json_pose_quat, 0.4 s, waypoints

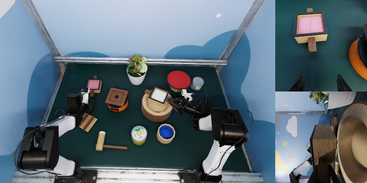R 376 -168 142, 40 92 0, 0 0 -100, 16. L 397 301 71, 77 -10 -63, -12 -99 1, 51. Camera -80 7 901, 56 1 -83, 3 -100 1
{"right": {"position": [0.376, -0.168, 0.142], "rotation": [0.691, -0.694, 0.143, -0.146], "gripper": 0.016}, "left": {"position": [0.397, 0.301, 0.071], "rotation": [0.030, 0.903, -0.050, 0.427], "gripper": 0.051}}

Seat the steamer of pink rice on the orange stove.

{"right": {"gripper": 0.000}, "left": {"position": [0.429, 0.317, 0.068], "rotation": [-0.005, 0.887, 0.007, 0.462], "gripper": 0.052}}
